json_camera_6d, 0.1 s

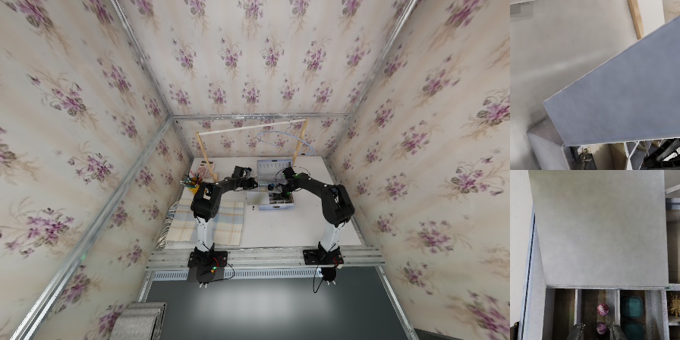R 126 178 919, -59 56 58, -6 -75 66, 19. L 18 106 978, 78 19 60, 62 -29 -73, 0. Camera 886, 0 -64 -77
{"right": {"position": [0.126, 0.178, 0.919], "rotation": [-0.804, -0.357, -0.474, -0.056, -0.750, 0.659], "gripper": 0.019}, "left": {"position": [0.018, 0.106, 0.978], "rotation": [-0.036, -0.938, 0.345, 0.624, -0.291, -0.726], "gripper": 0.000}}

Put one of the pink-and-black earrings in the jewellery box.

{"right": {"position": [0.126, 0.167, 0.908], "rotation": [-0.803, -0.355, -0.479, -0.049, -0.762, 0.646], "gripper": 0.021}, "left": {"position": [0.016, 0.115, 0.984], "rotation": [-0.034, -0.929, 0.368, 0.645, -0.302, -0.702], "gripper": 0.000}}
